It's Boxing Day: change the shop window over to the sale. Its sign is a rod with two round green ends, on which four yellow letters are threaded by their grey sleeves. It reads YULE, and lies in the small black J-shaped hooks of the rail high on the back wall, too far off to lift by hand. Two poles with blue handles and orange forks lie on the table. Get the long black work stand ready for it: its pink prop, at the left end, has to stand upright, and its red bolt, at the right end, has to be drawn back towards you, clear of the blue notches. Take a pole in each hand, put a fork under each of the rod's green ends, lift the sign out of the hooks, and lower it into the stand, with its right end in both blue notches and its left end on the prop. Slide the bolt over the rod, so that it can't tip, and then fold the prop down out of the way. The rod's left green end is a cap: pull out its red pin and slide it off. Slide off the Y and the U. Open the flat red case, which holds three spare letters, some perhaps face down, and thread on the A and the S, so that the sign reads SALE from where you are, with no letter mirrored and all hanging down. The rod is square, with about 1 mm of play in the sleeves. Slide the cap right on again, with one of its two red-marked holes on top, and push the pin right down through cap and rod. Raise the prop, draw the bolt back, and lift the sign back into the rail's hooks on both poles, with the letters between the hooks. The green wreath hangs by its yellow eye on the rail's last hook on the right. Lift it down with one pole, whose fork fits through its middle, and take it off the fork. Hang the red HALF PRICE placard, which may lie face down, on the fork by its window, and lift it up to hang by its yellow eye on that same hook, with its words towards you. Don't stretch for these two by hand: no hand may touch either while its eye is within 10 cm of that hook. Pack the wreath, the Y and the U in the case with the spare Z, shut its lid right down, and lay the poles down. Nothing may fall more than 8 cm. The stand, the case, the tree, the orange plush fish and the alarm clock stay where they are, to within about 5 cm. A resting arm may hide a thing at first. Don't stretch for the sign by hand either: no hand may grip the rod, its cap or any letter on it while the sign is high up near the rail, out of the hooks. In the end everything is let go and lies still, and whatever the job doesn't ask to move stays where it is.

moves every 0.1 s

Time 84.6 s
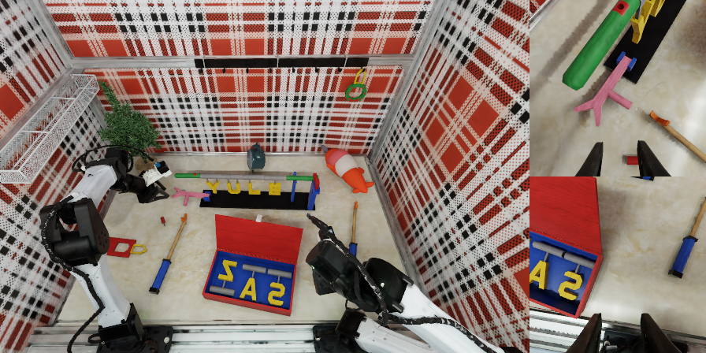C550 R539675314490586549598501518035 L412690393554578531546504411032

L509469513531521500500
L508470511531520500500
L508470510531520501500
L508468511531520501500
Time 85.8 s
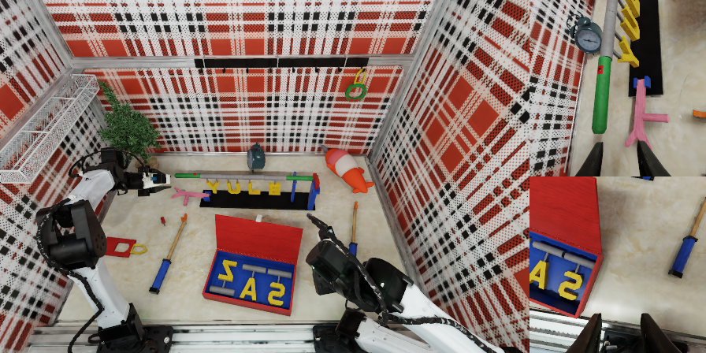C550 R539675314490587549598501518035 L416683398567560544502558418032

L514484507511506497500
L515487506509505497500
L516488506508505497500
L517489506507505497500
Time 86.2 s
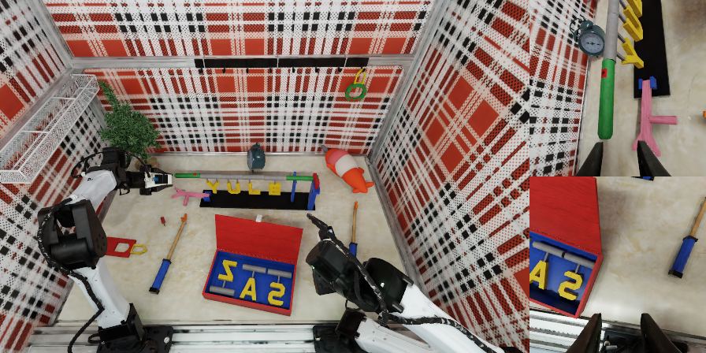C550 R539675314490587549598501518035 L417683400567558546500563422032

L514489505506505497500
L511490503505504496500
L509490503504503496500
L508490502504503496500
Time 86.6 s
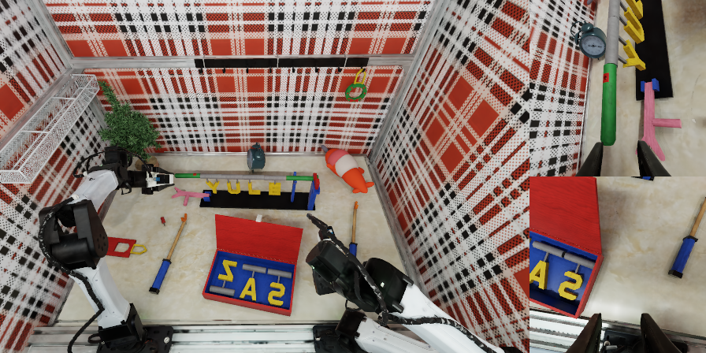C550 R539675314490587549598501518035 L418682400568557547499564423032

L508491502504503496500
L509491502504503496500
L508492501503503496500
L506494500502502497500
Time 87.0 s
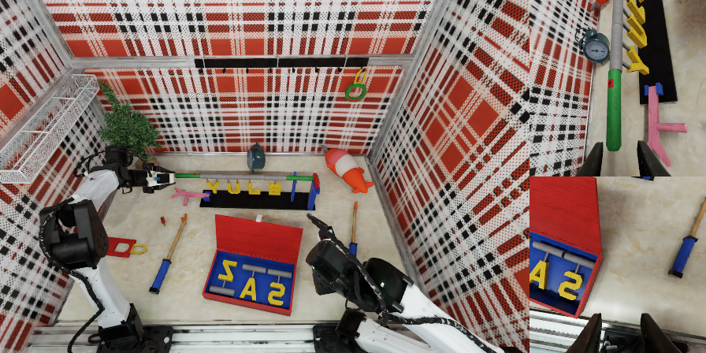C550 R539675314490587549598501518035 L420681401570554547499566425032

L503497499
hold
hold
hold
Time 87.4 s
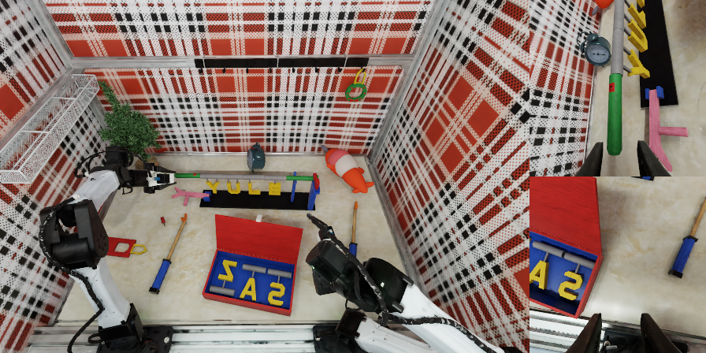C550 R539675314490587549598501518035 L420680401571553546499567425032

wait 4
L506502506499501501508
L511504510498501500508
L512505512498502500505
L511509513
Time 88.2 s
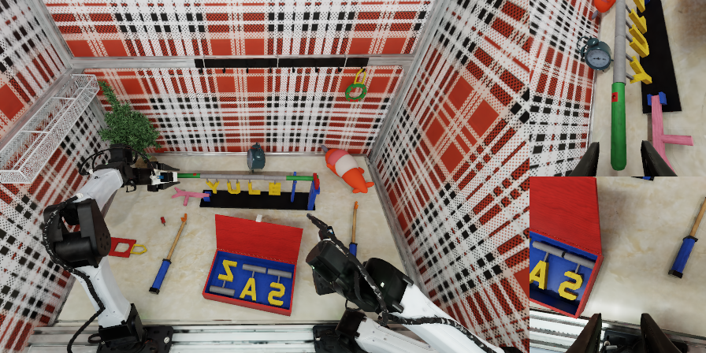C550 R539675314490587549598501518035 L424680402573552544498566425039

L507511512
L506511511
L504508511
L503508511
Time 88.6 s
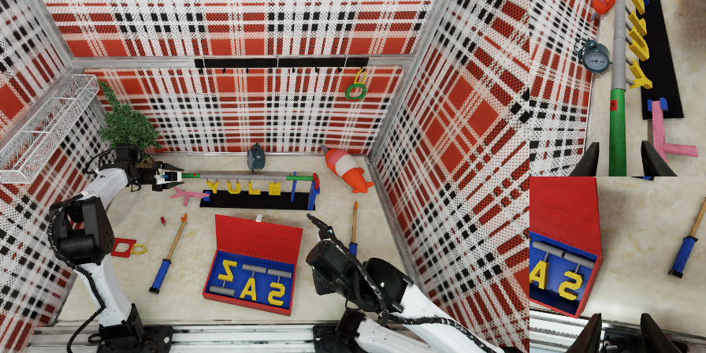C550 R539675314490587549598501518035 L427682403574552543498565424039

L502509511
L503510512499498502500
L504512512499498502500
L502511511499498503500
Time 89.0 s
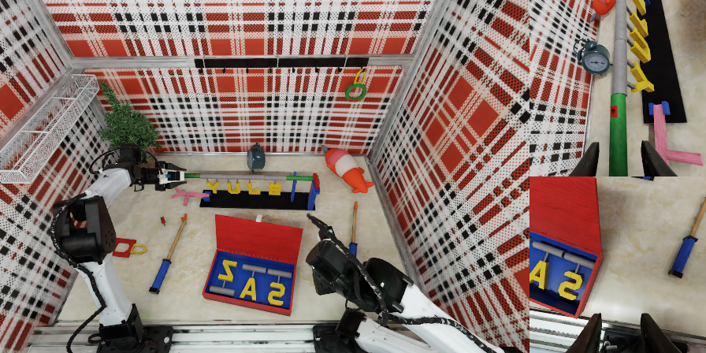C550 R539675314490587549598501518035 L429683404574552543498565424039

L499508510500498503500
L497507509500498503500
L496506508500498503500
L496506508500498503500
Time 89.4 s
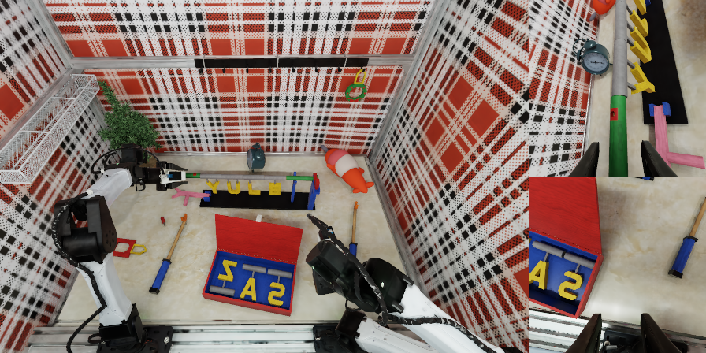C550 R539675314490587549598501518035 L429683405574552543498565424039

L496506508500498503500
L497505506
L498504504
L499502502
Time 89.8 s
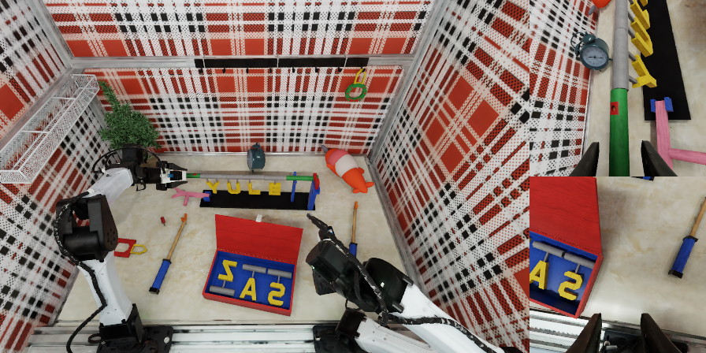C550 R539675314490587549598501518035 L428685406572554544498564424039

hold
hold
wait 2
R500500500500500500495 L501500500500501499495
R500500500500500500495 L501499500500501499495
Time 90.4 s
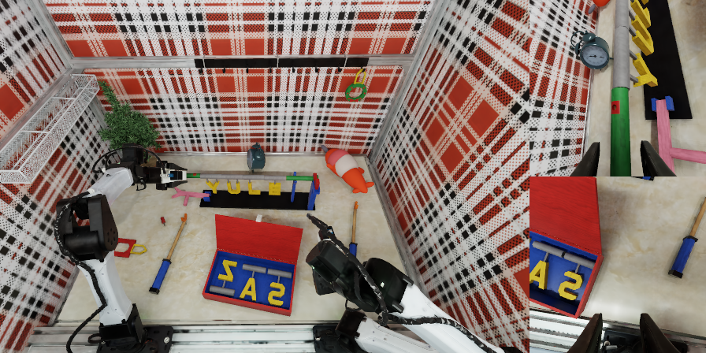C550 R539675314490587549598501518032 L428685407572554544498565424036

L500499500500501499495
L501499498500501499495
L501499498500500499495
L501500498500501499495
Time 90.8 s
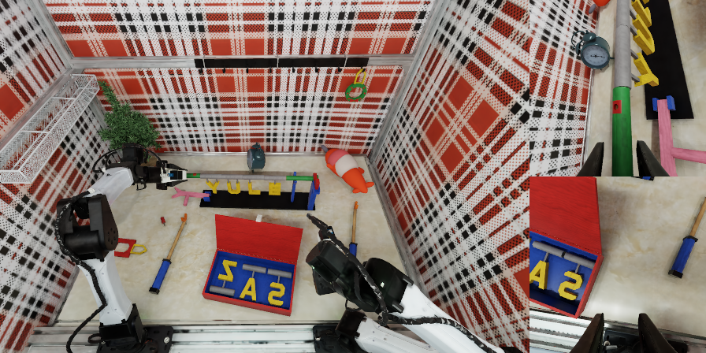C550 R539675314490587549598501518031 L428685407572554544498565424030

L501500498500500499495
L501500498500500499495
L501500498500500500495
L501500498499500500495
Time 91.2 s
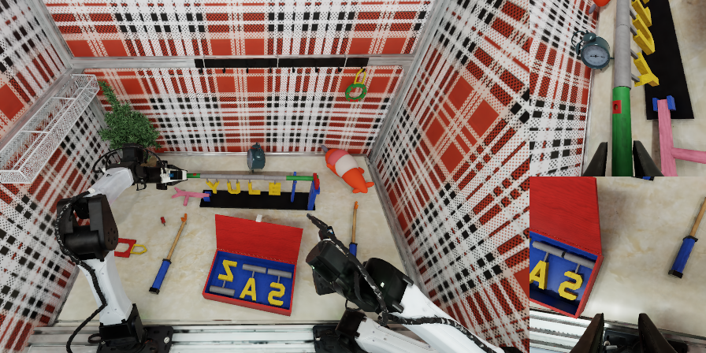C550 R539675314490587549598501518031 L428685407572554544498565424024

L500500498499500500495
L500499498499500500495
L500499498499500500495
L500499498500500500495
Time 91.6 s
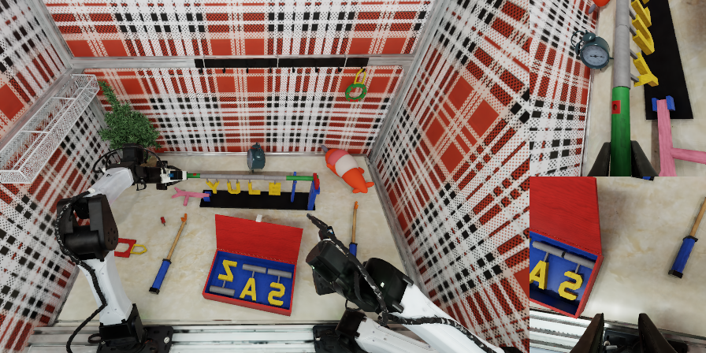C550 R539675314490587549598501518031 L428685407572554544498565424018

L500499498500500500495
L500499499500500500495
L500499498500500500508
hold
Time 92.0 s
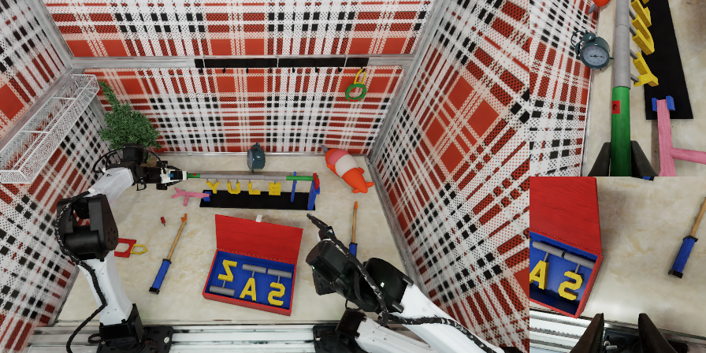C550 R539675314490587549598501518031 L428685407572554544498565424017

hold
L492499499
L483499500
L472498501
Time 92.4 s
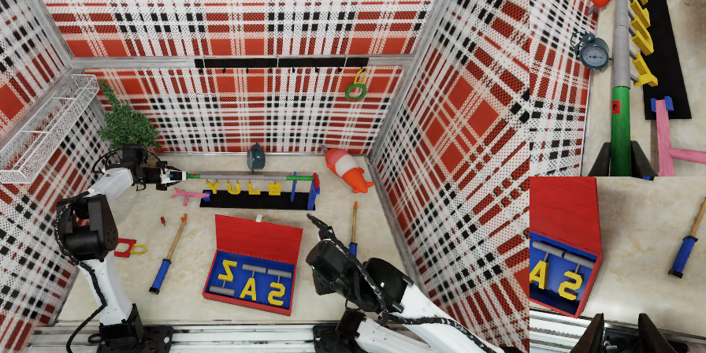C550 R539675314490587549598501518031 L428685406572554543497564423017

L462498503
R492505502500494498500 L448498506
R485510504499488495500 L435501509501496502500
R485509504499489496500 L444503507500496503500
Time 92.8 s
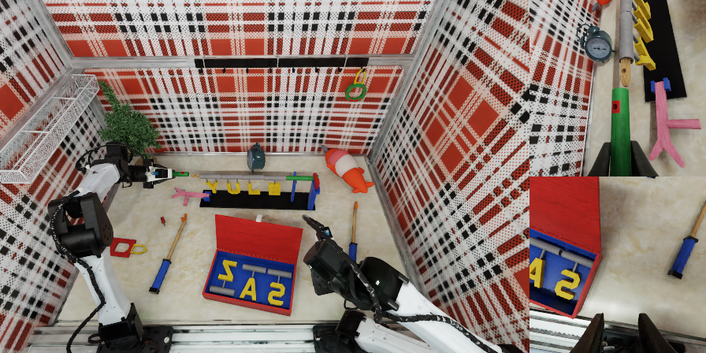C550 R538677315492588547598498521031 L414683407572553545500565424018

R477510506499484496500 L466510498494496500500
R471511507499479496500 L481518492488494498500
R465515508499475495500 L483526490483491496500
R462517508499473494500 L478531490480488495500
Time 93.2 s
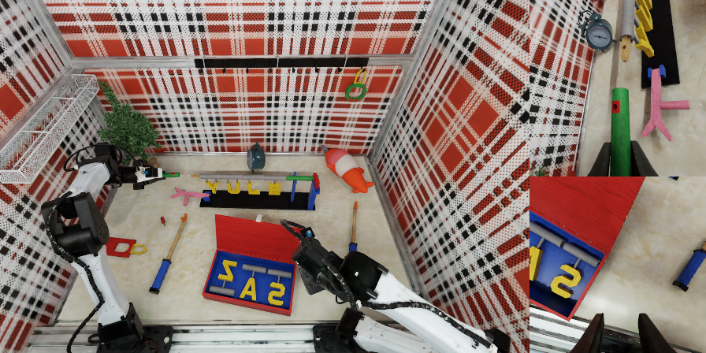C550 R533682317492590543592490537031 L408684405571555544505559419018

R461516508499472495500 L472536489477484495500
R461515508499471495500 L469539488476483496500
R461515509499471495500 L470540488475483497500
R460516508499470495500 L471539488475483497500
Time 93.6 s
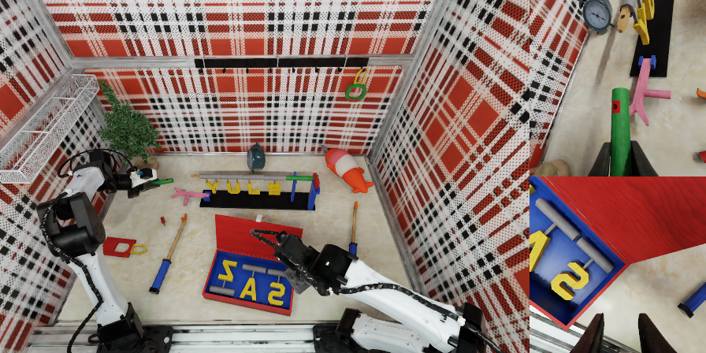C550 R524689319492593537579483559031 L401690402568560543520541411018

R460516507499470495500 L472539488475483497500
R460515507499470496500 L472539487475483496500
R461515507498471495500 L471539486475483496500
R460513508498471496500 L471539485474483496500
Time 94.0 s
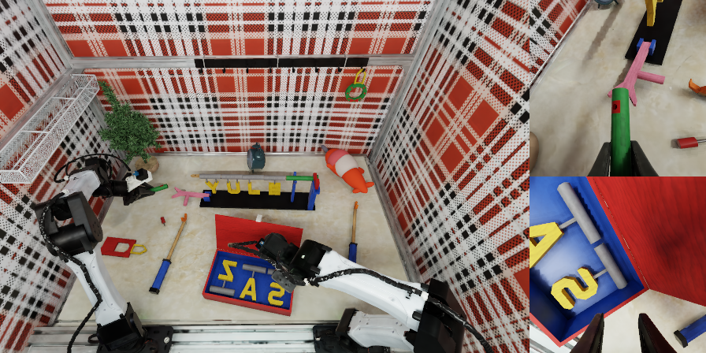C550 R517696321493595531562480576031 L396697399565565540533523409018

R458511508499471497500 L474544486477484497500
R456508509499471498500 L477546489480486498500
R464502506500477500500 L483538493486491500500
R466502506500478500500 L487537496491494501500
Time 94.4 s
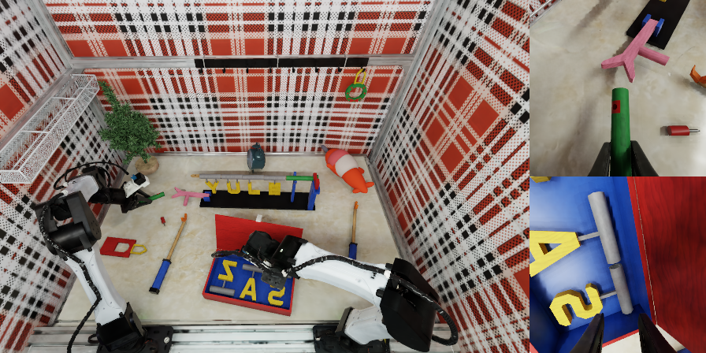C550 R508702324494597526538478590031 L391707396563569535546503411018

R469502505500480500500 L489534499495497502500
R469504504499481499500 L490532500496498502500
R475506504499485501500 L490528501497498502500
R480505503500489502500 L490524500498498502500
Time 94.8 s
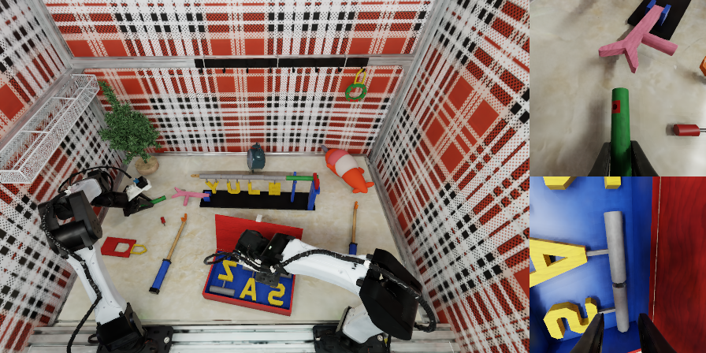C550 R503705326495597524524478594031 L391712396563570534547501412018

R484504502500492503500 L491519499498498503500
R486505502500494503500 L490518500498498503500
R488507501499496503500 L490517500498498502500
R489508501499496503500 L491516500498498502500
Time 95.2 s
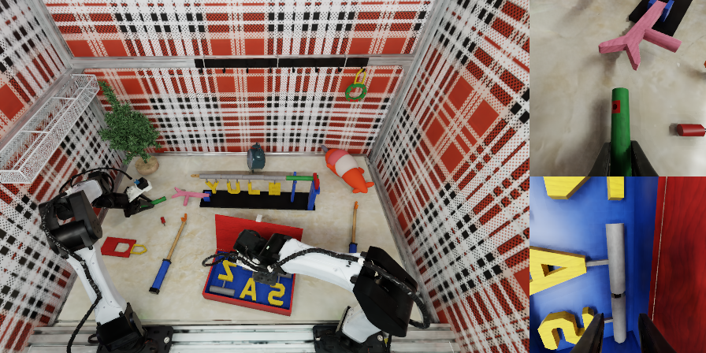C550 R501707327493597525521477595031 L390713396562570535547502412018

R491509500498496502500 L491517499497499502500
R492508499498496501500 L491518498497499502500
R494506498498497501500 L491517499497499502500
R495503498499498502500 L491515499498499502500
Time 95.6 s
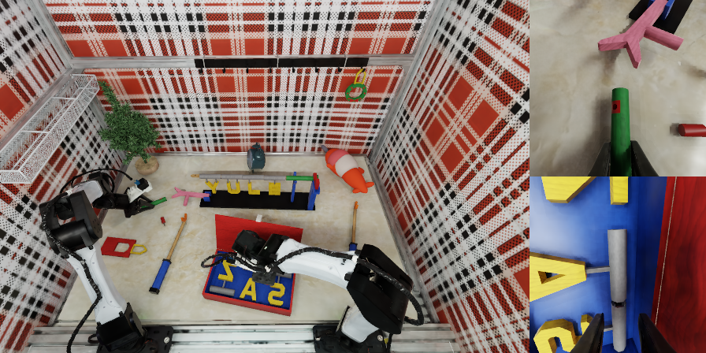C550 R500708328493597524519477596031 L390714396563570535547501412018

R495502497499498502500 L491514499498499502500
R496502497498498502500 L491514499498499502500
R496501497 L491514499498499502500
R496501497 L492512499498499502500
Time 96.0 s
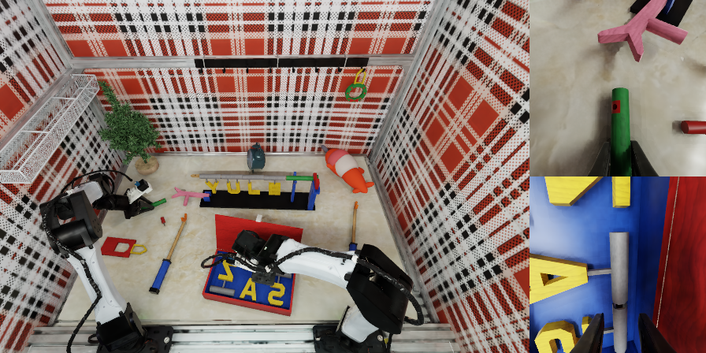C550 R499709327492597524518478596031 L389717395562571534548500412018

R497501498 L494507500
R498501499 L497501502
L498498503
L498498502
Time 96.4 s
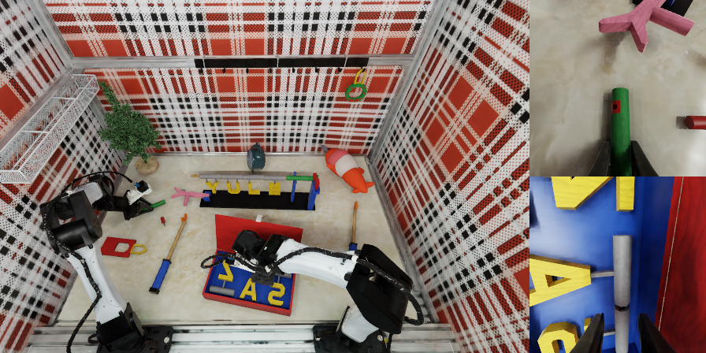C550 R499709327491597523518479596031 L388718395561572534549500413018

L499499502
hold
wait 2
R500503501502499502500
R500506503504498505500
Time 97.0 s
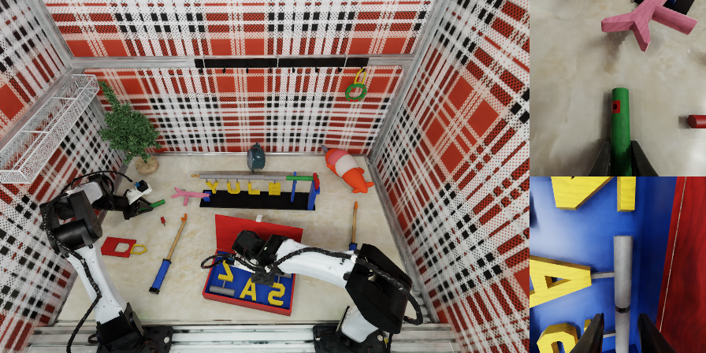C550 R499710327491597523517479596031 L388718396561572534549500413018

R500509504506498506500
R497507506507497509500
R492502510508498509500
R490500512507499508500
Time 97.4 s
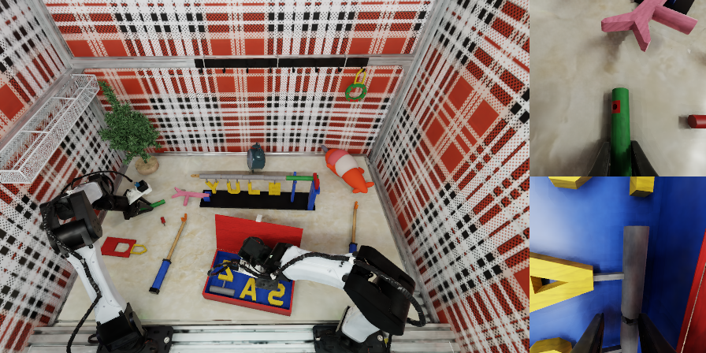C550 R500716327487596525515477596031 L388718396561572534549500413018

R489499512505500507500
R493499510504500505500
R496503507503500503500
R497506505
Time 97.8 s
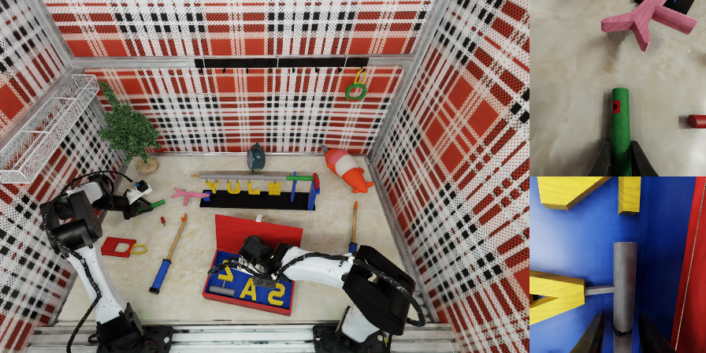C550 R498716329483594528516475595031 L388718396561572534549500413018

R498508505
R498508506
R498504505
R498501504
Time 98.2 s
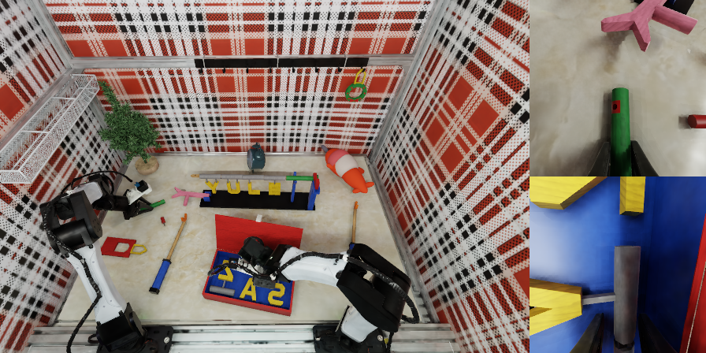C550 R498718329482594528515474595031 L388718396561572534549500413018

R499501504
R500501503
R501501503
R501501502
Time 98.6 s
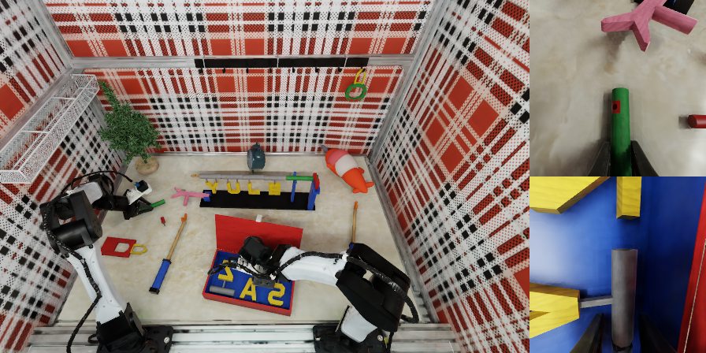C550 R497718330482594529516474595031 L388718396561572534549500413018

hold
hold
hold
hold
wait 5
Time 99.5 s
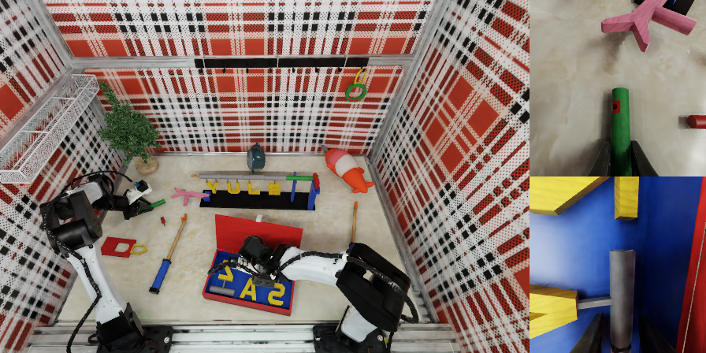C550 R497718330481594529516474595031 L388718396561572534549500413018

R501501499499501499495 L500500500500500500515
R501501499499501499495 L500500500500500500515
R501501500499501499492 L500500500500500500510
R501500500500500499492
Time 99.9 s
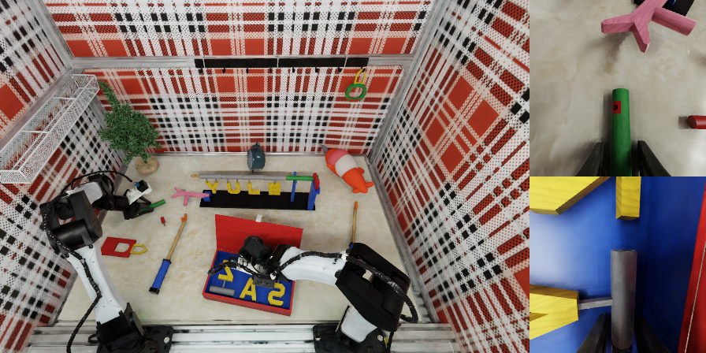C550 R497718330481594529516474595022 L388718396561572534548500413032

R501500500500500500492
R501500500500500500492
R501499500500500500493
R501499500500500500495
